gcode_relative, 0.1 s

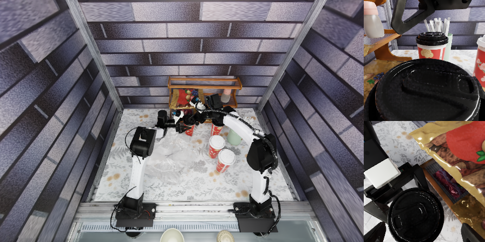R 480 -12 220, 48 60 -65, 79 -62 1, 86. L 487 21 135, 6 -100 -3, -100 -6 -1, 79. Camera -125 69 899, 64 0 -77, 0 -100 0

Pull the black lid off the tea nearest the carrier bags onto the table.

T1 G91 G1 X0.4 Y-0.1 Z-0.3 A0.0 B0.0 C0.0 S85.7
T2 G91 G1 X0.0 Y0.0 Z0.0 A0.0 B0.0 C0.0 S76.9
